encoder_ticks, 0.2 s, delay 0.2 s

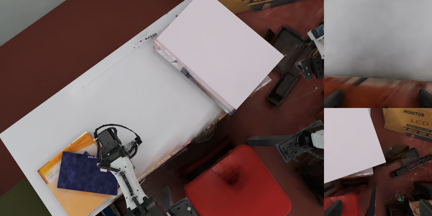R joints -13 77 97 -84 -5 -11, 274 -359 302, 45 -1 -89, -1 -100 1, 94. L joints 5 103 64 -51 -16 82, 301 381 32, -3 27 -96, -98 -21 -3, 94. Camera 275 182 1283, 9 -5 -99, -49 -87 0
1899,2927,3152,1096,1989,1918,94,2100,3224,2776,1466,1868,2985,94

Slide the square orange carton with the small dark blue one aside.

1899,2922,3144,1108,1990,1917,94,2098,3219,2787,1447,1866,2973,94
